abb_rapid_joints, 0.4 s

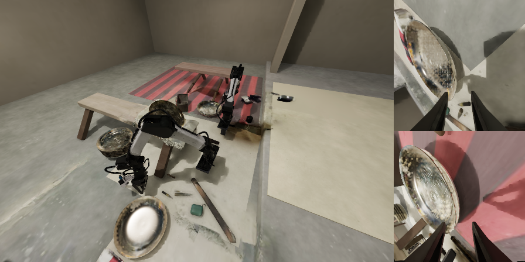R joints -85 139 90 -54 -29 -30, 116 -564 78, 47 25 -85, -72 -45 -53, 47. L joints 35 139 85 -36 -35 0, 282 515 67, -33 47 -82, 47 -68 -57, 39. Camera -138 670 833, 31 -66 -69, -91 -42 0
T_ROB_R: MoveAbsJ [-84.7,139.5,89.7,-53.7,-29.0,-29.6], vmax, fine, tool0;
T_ROB_R: g_MoveTo 47.2;
T_ROB_L: MoveAbsJ [35.0,139.1,84.9,-35.8,-34.8,0.4], vmax, fine, tool0;
T_ROB_L: g_MoveTo 39.3;

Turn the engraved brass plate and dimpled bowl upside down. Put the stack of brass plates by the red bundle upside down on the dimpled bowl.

T_ROB_R: MoveAbsJ [-84.8,140.8,89.4,-55.9,-31.3,-29.3], vmax, fine, tool0;
T_ROB_R: g_MoveTo 46.6;
T_ROB_L: MoveAbsJ [35.0,139.1,85.0,-36.6,-34.6,0.5], vmax, fine, tool0;
T_ROB_L: g_MoveTo 39.1;
